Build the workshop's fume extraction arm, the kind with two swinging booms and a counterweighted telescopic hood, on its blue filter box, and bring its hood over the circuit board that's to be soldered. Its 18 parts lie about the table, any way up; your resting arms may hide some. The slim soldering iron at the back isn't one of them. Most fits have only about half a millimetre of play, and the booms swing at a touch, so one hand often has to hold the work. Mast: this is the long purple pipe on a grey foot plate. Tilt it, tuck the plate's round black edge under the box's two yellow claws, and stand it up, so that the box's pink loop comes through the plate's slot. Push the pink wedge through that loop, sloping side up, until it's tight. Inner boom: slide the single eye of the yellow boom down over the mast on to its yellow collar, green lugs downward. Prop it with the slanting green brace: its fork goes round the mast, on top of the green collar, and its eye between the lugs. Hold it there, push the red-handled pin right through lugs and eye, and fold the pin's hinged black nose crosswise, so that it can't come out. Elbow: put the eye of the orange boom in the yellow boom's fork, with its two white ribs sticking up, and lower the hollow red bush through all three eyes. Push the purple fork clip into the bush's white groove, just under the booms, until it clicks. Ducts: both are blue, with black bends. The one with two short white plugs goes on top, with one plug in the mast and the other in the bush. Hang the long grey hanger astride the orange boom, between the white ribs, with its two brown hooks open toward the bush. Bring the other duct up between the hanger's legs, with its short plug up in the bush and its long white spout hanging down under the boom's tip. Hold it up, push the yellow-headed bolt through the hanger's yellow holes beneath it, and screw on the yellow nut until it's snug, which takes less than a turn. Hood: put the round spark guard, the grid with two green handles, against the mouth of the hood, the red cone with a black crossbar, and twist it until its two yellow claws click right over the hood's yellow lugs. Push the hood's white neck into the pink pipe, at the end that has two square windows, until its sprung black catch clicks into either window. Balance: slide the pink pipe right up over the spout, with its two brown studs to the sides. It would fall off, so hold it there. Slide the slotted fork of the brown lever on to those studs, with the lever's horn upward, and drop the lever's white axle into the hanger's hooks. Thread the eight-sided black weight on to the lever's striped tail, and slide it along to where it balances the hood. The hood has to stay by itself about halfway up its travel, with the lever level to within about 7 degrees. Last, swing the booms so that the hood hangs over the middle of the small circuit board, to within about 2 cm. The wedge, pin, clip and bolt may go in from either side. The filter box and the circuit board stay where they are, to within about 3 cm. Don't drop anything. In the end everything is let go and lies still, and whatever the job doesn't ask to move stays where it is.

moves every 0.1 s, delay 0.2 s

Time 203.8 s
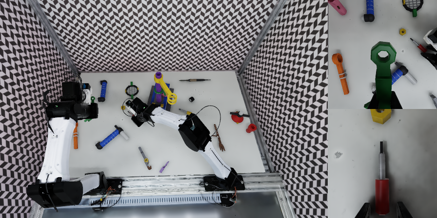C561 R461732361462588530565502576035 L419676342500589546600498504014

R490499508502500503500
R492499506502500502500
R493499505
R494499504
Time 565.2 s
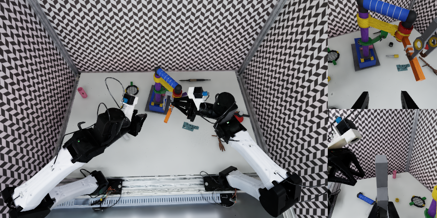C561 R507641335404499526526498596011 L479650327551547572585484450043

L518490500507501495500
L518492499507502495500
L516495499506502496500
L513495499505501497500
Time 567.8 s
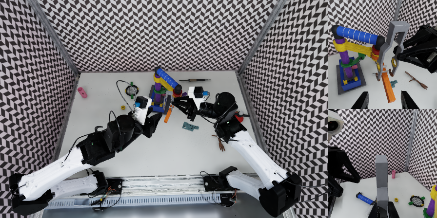C561 R508640336404499528528498596011 L493643326561530574579484441043

R509503508500509500490
R509505509499509500490
R509507510499509500490
R507509508498507500490
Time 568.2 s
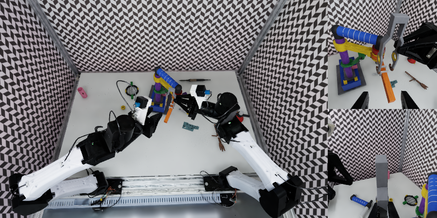C561 R510639339406497535535497594011 L493643326561530574579484441043

R505510506498505500490
R504510504498504499490
R503510502498503499490
R503509502498502499490
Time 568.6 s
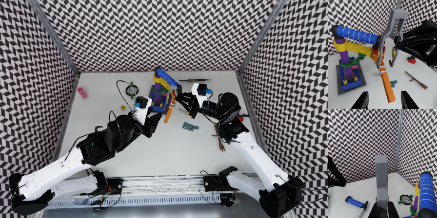C561 R511638340408497539539497592011 L493643326561530574579484441043

R502509501
R502509501
R501507501
R500504500
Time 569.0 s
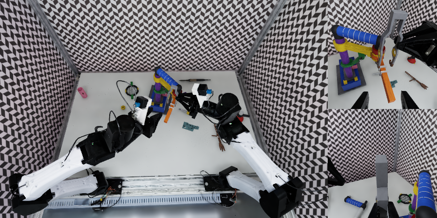C561 R512639341409497540541498591011 L493643326561530574579484441043

hold
hold
hold
hold
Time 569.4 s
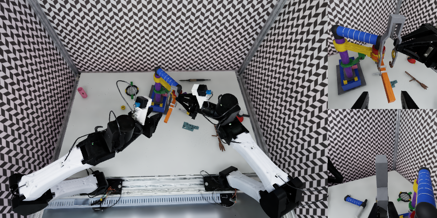C561 R512641341409498541541499591011 L493643326561530574579484441043

hold
R499512500
R499523500
R499532501
R499529501503500502490
R499512501505500503490
R499508502506500503490
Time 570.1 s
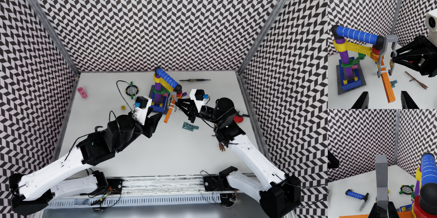C561 R512651341409502541541502591011 L493643326561530574579484441043

R498507503506500503490
R498512503504500502490
R498509504503500501490
R498504503504500502490
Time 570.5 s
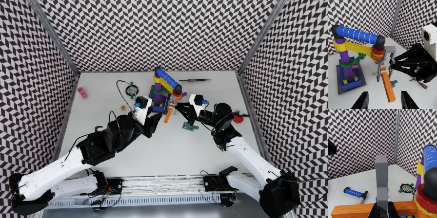C561 R512657340409500541541501591011 L493643326561530574579484441043

R498502502504500502490
R498506502503500502490
R499506503
R499505503
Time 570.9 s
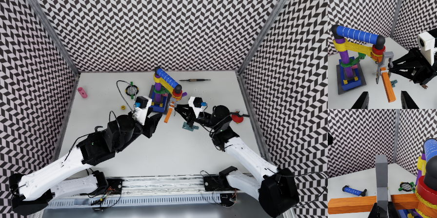C561 R512661341409500542542500591011 L493643326561530574579484441043

R498505502
R498505502
R498503502
R499500502
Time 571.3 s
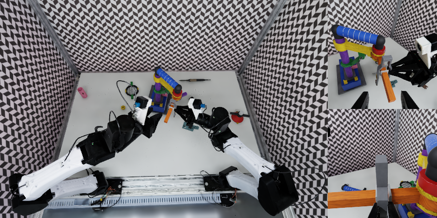C561 R512664341409499542542500591011 L493643326561530574579484441043

R499497502
R498497502
R498498501
R498499501
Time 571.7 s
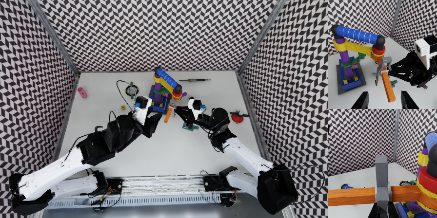C561 R512665341409499542542499591011 L493643326561530574579484441043

R499499502
hold
hold
hold
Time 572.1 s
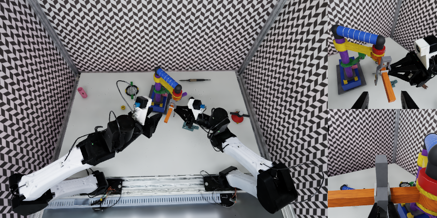C561 R512665341409498542542499591011 L493643326561530574579484441043

hold
hold
hold
R500501499
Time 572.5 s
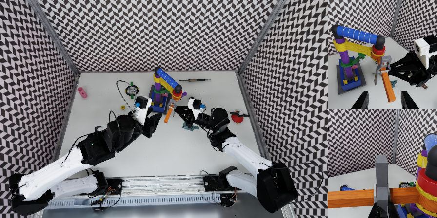C561 R512664342409497542542499591011 L493643326561530574579484441043

R500502500
R500503500501499500490
R500504500
R499504499
R500502498
R500501498
R500501498
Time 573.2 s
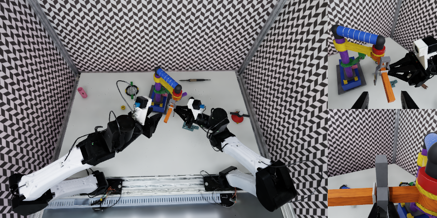C561 R512665342409497542542499591011 L493643326561530574579484441043

R500504498
R500506499
R500507499
R500507499
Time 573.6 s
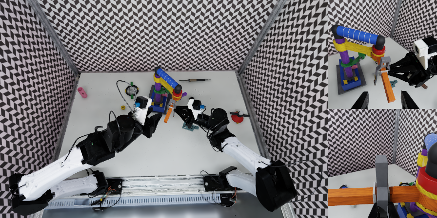C561 R512666342409497542542498591011 L493643326561530574579484441043

R500504499
R500503500
hold
hold
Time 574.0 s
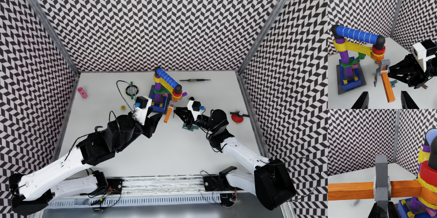C561 R512668342409497542542499591011 L493643326561530574579484441043

hold
hold
R500506500
R499510500500500501490
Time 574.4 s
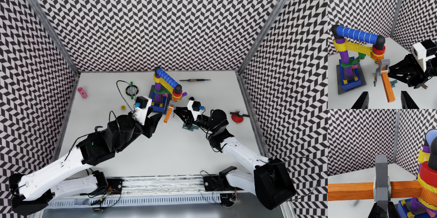C561 R512667342409497542542498591011 L493643326561530574579484441043

R499513500
R498511500
R498505499
R498502499
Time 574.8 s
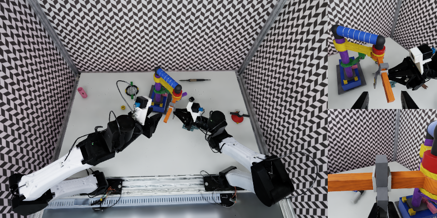C561 R512672342409498541541499591011 L493643326561530574579484441043

R499503500
R499503500
R499504500
R499503500
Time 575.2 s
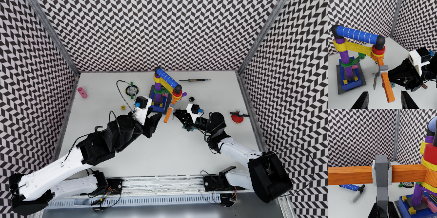C561 R512674342409497541541499591011 L493643326561530574579484441043

R499502500
R499502500
R499502500
R499502500
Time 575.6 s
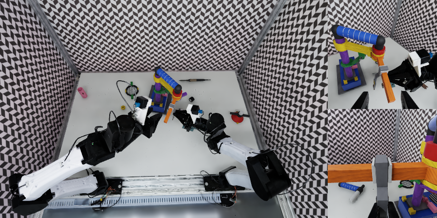C561 R512675342409496541541498591011 L493643326561530574579484441043

R499502500
R499502500
R499502500
R499502500
R499502500
R500502500
R500502500
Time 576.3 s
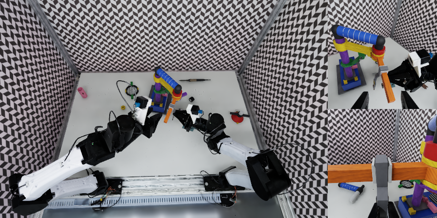C561 R512675342409495542542498591011 L493643326561530574579484441043

R500502500
hold
R500502500499500500514
R500502500499500500514
R500502500499500500512
hold
R500497501
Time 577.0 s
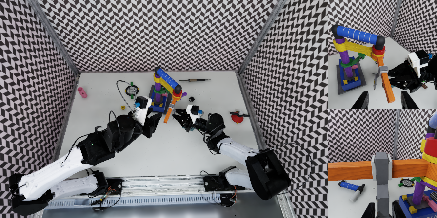C561 R512676342409496542542499591024 L493643326561530574579484441043

R500497501
R500497501
R500497501
R500497501
R500497501
R500497501
R500497501
R500497500
R500497501
R500497501
R500497500
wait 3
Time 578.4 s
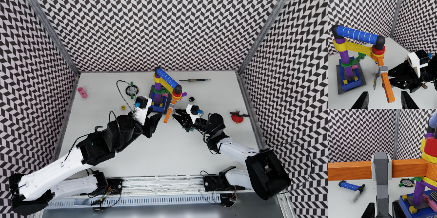C561 R512675342409496542542499591024 L493643326561530574579484441043

R504499499 L492509503497501504508
R509499498 L484519505493501507508
R512500495 L477530507489502512500
R515502492 L473538506487503516500
R512506490 L479535502488504516500
R513516492496498497500 L479536499487506517500
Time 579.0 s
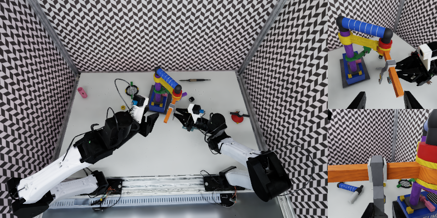C561 R514674342410495543543498590024 L488648328558538572581485443050

R514523496495498495500 L478537499486506517500
R513524497495498494500 L480531501488505515500
R515533501493498492500 L482529501488506514500
R517541505492498489500 L483527500489506514500
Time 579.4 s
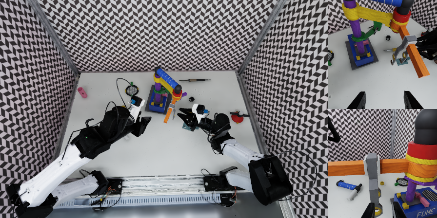C561 R518674343410496544544498590024 L480660329552556564582489444050

R520548510491498487500 L480527502489506514500
R520550512490498486500 L480527501488506514500
R520545513491497487500 L480527502488506514500
R520542513492496487500 L480526501488506514500
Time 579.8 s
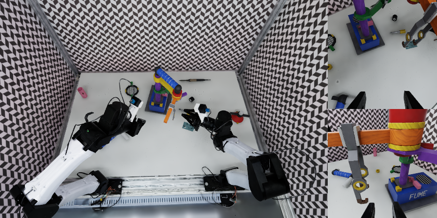C561 R524682346411506546546500589024 L474668330546569556582492443050

R514534507494496490500 L485519500491505510500
R514536505494496490516 L484519500491505510500
R516538505493496490516 L483520501491505510500
R520541510492497489509 L480524503489505512500
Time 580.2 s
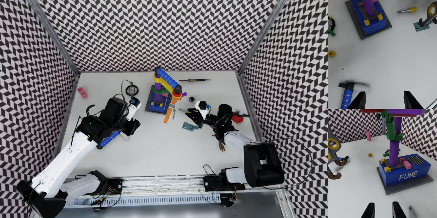C561 R531695353414522546547501588028 L467678330537581545581495442050

R515534506493497492500 L484519502491504510500
R514535504493496492500 L484519501491505510500
R516537505493496491500 L482519502490505511500
R521541510492497490500 L479524503489504512500
